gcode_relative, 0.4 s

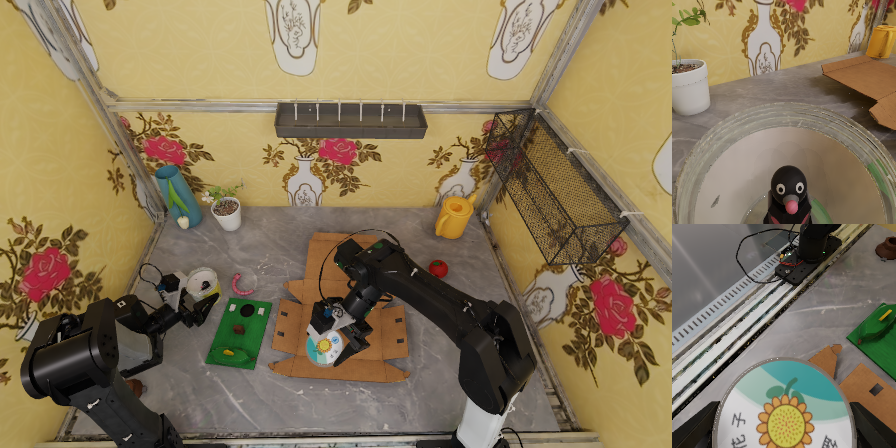R 184 -7 178, -50 58 -64, 76 65 0, 80. L 371 317 86, 78 -61 -15, -62 -79 0, 73. Camera -68 -16 845, 66 -2 -75, -2 -100 1

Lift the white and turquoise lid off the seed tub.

T1 G91 G1 X0.0 Y0.0 Z0.0 A0.0 B0.0 C0.0 S39.1
T2 G91 G1 X8.7 Y23.0 Z-22.0 A0.0 B-0.5 C3.1 S32.0
